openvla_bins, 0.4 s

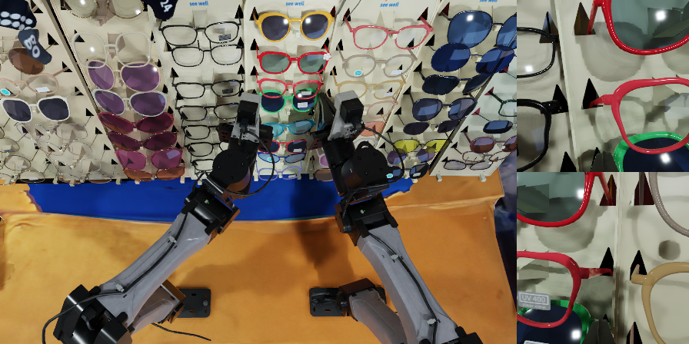R 127 -144 635, -25 -94 25, 97 -23 12, 0. L -8 -142 631, 20 -94 27, 98 20 -1, 0. Camera 903, 2 -33 -94

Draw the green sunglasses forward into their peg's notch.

129 133 130 134 129 130 0 128 133 131 134 126 128 0
